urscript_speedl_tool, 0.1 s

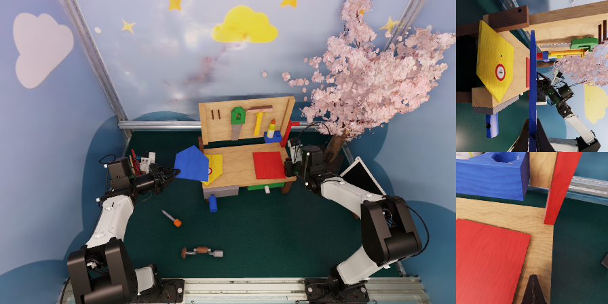R 257 749 571, -23 56 80, 96 0 27, 0. L -174 661 448, 81 23 54, 27 -96 0, 6. Camera 897, 1 77 63, 100 -1 0

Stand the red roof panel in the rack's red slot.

speedl(in_tool([-0.021, -0.005, 0.018, 0.00, 0.00, 0.00]), a=5) # right
rq_move(255) # right
speedl(in_tool([0.031, 0.059, -0.098, 0.63, 0.17, 0.26]), a=5) # left
rq_move(255) # left
